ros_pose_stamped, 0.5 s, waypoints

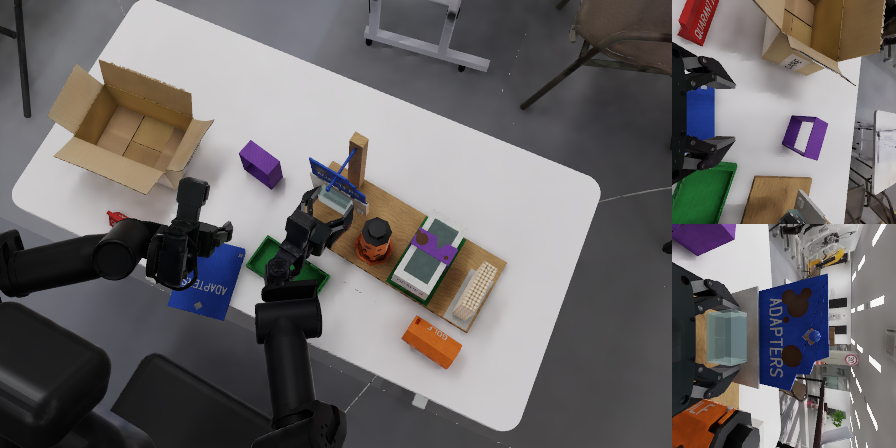R 582 -92 95, 97 -5 -26, -5 -100 0, 70. L 417 106 84, 55 14 -82, 25 -97 0, 65. Camera 188 -314 1340, 27 15 -95, 49 -87 0
right_pose: {position: {x: 0.5816, y: -0.0919, z: 0.0951}, orientation: {x: 0.793, y: -0.021, z: 0.609, w: 0.015}}
right_gripper: {position: 0.0700}
left_pose: {position: {x: 0.4172, y: 0.1064, z: 0.0836}, orientation: {x: -0.948, y: -0.120, z: -0.294, w: 0.035}}
left_gripper: {position: 0.0649}

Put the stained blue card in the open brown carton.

right_pose: {position: {x: 0.5818, y: -0.0914, z: 0.0956}, orientation: {x: 0.794, y: -0.024, z: 0.607, w: 0.010}}
right_gripper: {position: 0.0278}
left_pose: {position: {x: 0.4174, y: 0.1065, z: 0.0837}, orientation: {x: -0.948, y: -0.120, z: -0.294, w: 0.035}}
left_gripper: {position: 0.0651}
